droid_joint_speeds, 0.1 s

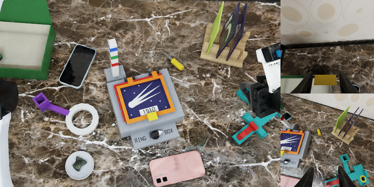R joints -5 58 57 -44 -20 -20, 295 -276 239, 69 28 -67, 38 -92 1, 43. L joints -2 146 166 -66 0 2, 614 282 242, 69 -4 -72, -7 -100 -1, 47. Camera -3 7 850, 40 -3 -92, 0 -100 4

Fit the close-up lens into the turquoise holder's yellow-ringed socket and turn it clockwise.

[0.00, 0.00, 0.00, 0.00, 0.00, 0.00, 0.53, 0.01, 0.00, 0.00, -0.01, 0.01, 0.01, 0.49]
